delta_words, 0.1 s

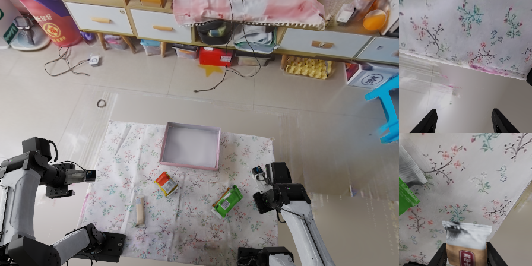R 251 838 103, 1 100 5, 95 -2 31, 43. L -445 796 154, 0 100 0, 15 0 -99, 62. Camera 920, 1 91 41, 100 -2 0

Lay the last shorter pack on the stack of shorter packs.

R left 43 up 38 near 1 tipnear 3 ccw 4 close 2 L right 0 open 1
